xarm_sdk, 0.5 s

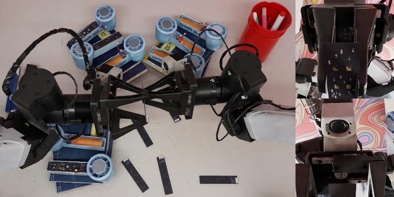R 254 -13 203, -9 100 1, -29 -2 -96, 19. L 221 1 215, 0 -100 -1, 28 -1 96, 74. Camera -2 -3 711, 44 -2 -90, -2 -100 1
right.set_servo_cartesian([253.9, -12.6, 203.1, -89.2, 16.9, 5.6])
right.set_gripper_position(169)
left.set_servo_cartesian([221.0, 0.7, 214.7, 90.4, 16.1, 0.2])
left.set_gripper_position(676)

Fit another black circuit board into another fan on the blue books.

right.set_servo_cartesian([253.2, -12.2, 203.7, -89.2, 16.6, 5.7])
right.set_gripper_position(0)
left.set_servo_cartesian([221.1, 1.0, 214.6, 90.5, 16.1, 0.2])
left.set_gripper_position(116)
